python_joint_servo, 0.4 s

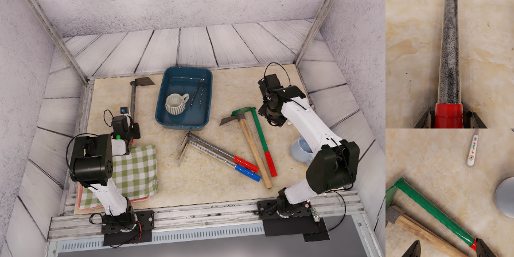R joints 11 89 77 -64 21 53, 328 -303 166, 28 -30 -91, -71 -70 1, 55. L joints 0 107 39 28 0 0, 429 309 13, 76 0 -64, 0 -100 0, 43. Camera -127 45 960, 48 -2 -88, -8 -100 -2
right.servo_j([0.193, 1.562, 1.341, -1.122, 0.361, 0.931])
right.gripper.move(0.055)
left.servo_j([0.009, 1.861, 0.679, 0.485, 0.002, 0.008])
left.gripper.move(0.043)

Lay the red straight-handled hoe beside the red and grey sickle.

left.servo_j([-0.012, 1.615, 0.668, 0.138, 0.001, -0.076])
left.gripper.move(0.044)
